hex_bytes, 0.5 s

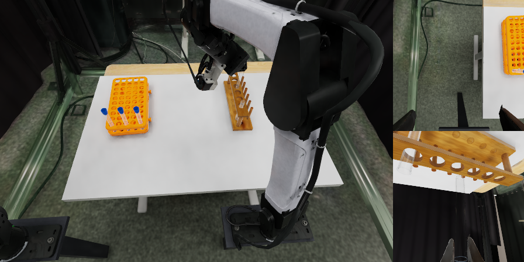R 143 360 475, 62 70 36, -48 -3 88, 13. L -474 255 308, -1 90 44, 100 -3 8, 92. Camera 551, 3 83 56, 100 -3 0

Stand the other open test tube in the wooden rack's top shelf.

8437FD8437FA80D80FFFF800800800800800800000
